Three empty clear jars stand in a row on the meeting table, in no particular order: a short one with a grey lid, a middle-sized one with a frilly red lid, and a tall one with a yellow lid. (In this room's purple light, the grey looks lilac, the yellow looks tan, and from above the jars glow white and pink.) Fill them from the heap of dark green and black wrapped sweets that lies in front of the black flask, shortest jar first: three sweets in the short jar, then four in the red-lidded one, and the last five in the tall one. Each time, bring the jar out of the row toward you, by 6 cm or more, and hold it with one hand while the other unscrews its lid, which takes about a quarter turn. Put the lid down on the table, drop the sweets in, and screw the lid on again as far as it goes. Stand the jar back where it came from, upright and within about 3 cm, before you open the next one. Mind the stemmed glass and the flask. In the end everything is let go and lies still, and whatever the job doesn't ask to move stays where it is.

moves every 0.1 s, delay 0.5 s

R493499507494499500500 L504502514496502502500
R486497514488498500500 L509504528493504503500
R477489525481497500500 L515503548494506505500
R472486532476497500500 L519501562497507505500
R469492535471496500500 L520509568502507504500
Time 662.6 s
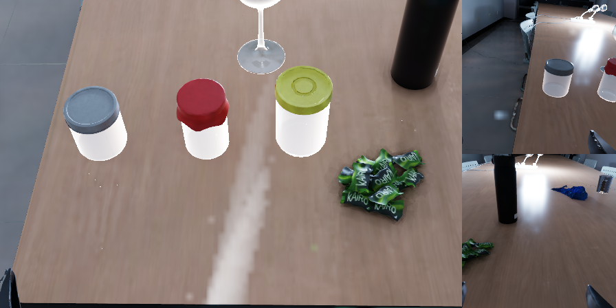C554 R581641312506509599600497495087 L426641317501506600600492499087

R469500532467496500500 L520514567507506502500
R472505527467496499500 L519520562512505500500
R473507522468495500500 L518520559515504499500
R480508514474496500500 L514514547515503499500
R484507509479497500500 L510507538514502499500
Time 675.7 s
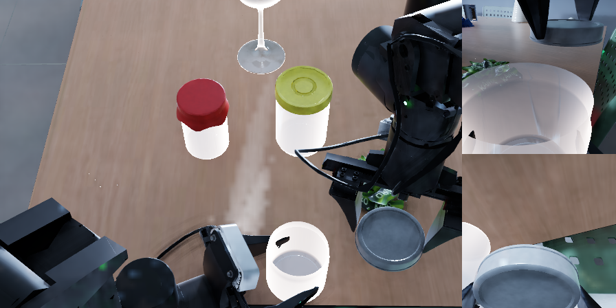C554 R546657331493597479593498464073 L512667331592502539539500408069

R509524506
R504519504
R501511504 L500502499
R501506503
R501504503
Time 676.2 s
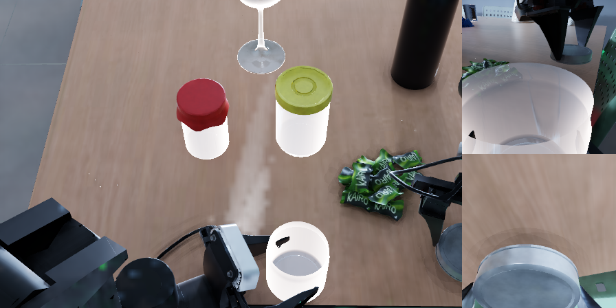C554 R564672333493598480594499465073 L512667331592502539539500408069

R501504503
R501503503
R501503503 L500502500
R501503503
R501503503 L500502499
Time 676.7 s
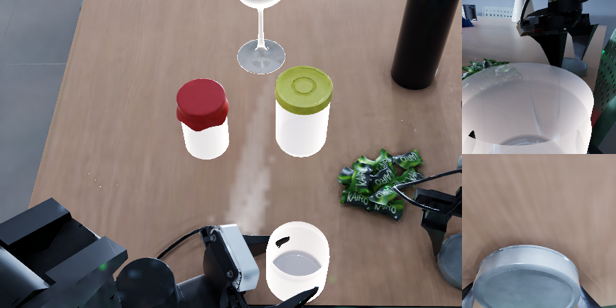C554 R564675333493598481594500465073 L512667331592502539539500408069

R501503503 L500502499
R501503503
R501503503502501499515 L500502499
R501503503502501499515 L500502499
R501503503501501499513
R501500503 L500502499
R501499502 L500502499
L500502499
L500502499
R500491501
R500482500501500500500
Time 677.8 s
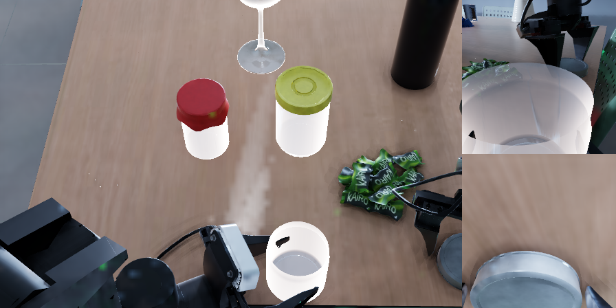C554 R564676333493598481594500466086 L512667331592502539539500408069

R494471504505499499500 L500502499
R488464507508498498500
R472462521514496496480
R461464530517496495480 L500502499
R454472536518496495469 L500502499
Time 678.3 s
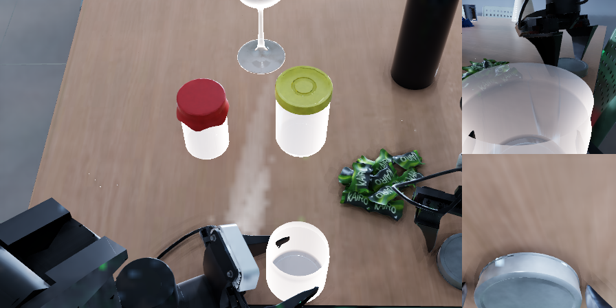C554 R564674334493598482594500465086 L512667331592502539539500408069

R455479537518497495480
R465488531514498495480
R472490525511498496489 L500502499
R483493517507499498491 L500502499
R490496511505500499500
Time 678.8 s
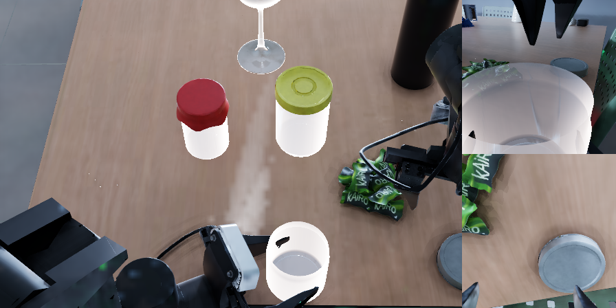C554 R549657347501600507596501472054 L512667331592502539539500408069

R496498506
R498498504
R499498502 L500502499
R499499501 L500502499
hold
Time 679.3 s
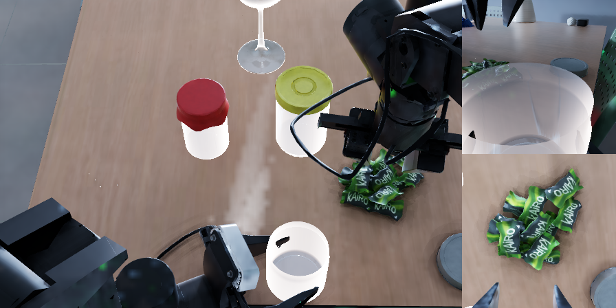C554 R539654356505598519597500475037 L512667331592502539539500408069

L500502499
hold
hold
hold
hold
R495510507500507502500
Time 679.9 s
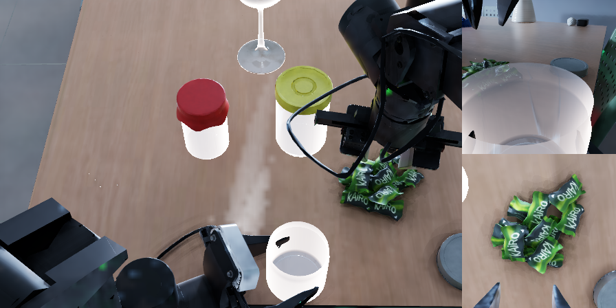C554 R539654357505598521597500475037 L512667331592502539539500408069

R490521513499514504500 L500502500
R489532514497514504500
R491535510496512503500 L500502499
R494528506496507501500 L500502499
R496521503496503500500 L500502499
R497512500 L500502499
R499508499 L500502499
R499505499
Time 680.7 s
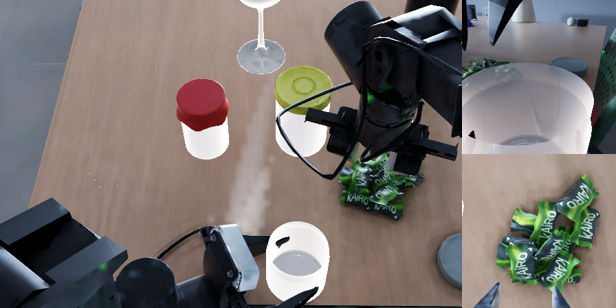C554 R536666361506598517591501459037 L512667331592502539539500408069

R499504499
R499503499
R499502498
R499502499498500500494
R499502499498500501494 L500502499
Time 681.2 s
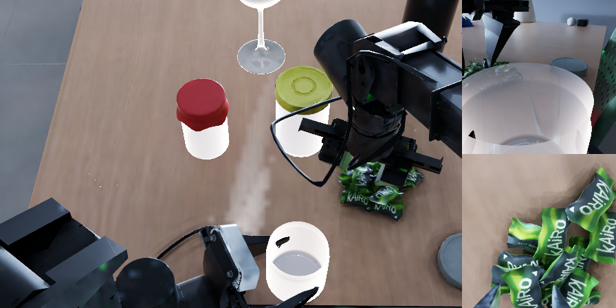C554 R535670362507599515591500458037 L512667331592502539539500408069

R500501498499500501489
R500500498499500500489
R501498500500500500489
R502499500500500499489
R501499501500500499489
R501500500500500499494
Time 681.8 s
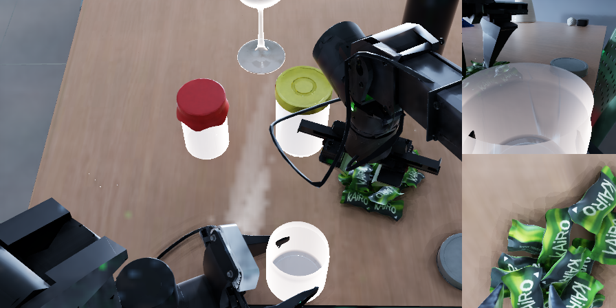C554 R535671362506599513591500458028 L512667331592502539539500408069

R501500500500500500494
R500501500500500500494
R500501501500500500504
hold
hold
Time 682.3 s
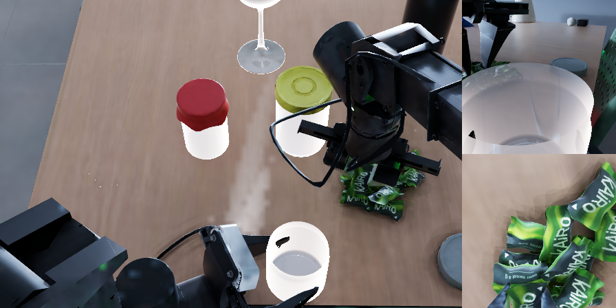C554 R535671362506599513591500458021 L512667331592502539539500408069

hold
L500502500
hold
L500502499
R499486498 L500502499
R498472497 L500502499
R492458485502499499500 L500502499
R486451474503498499500
R475456461503498499500
R469466453502498499500
R465484446
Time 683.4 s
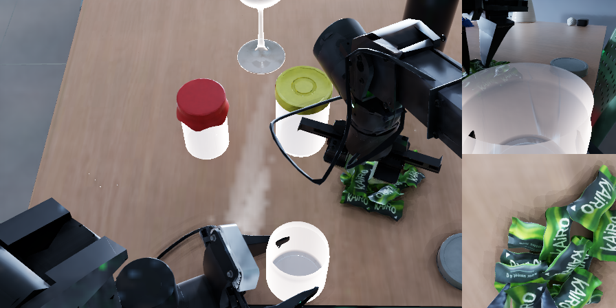C554 R534665361506599514591500458021 L512667331592502539539500408069

R463494443501500499500
R470504454 L500502499
R476508467503502501500
R487509483503502501500
R493506492
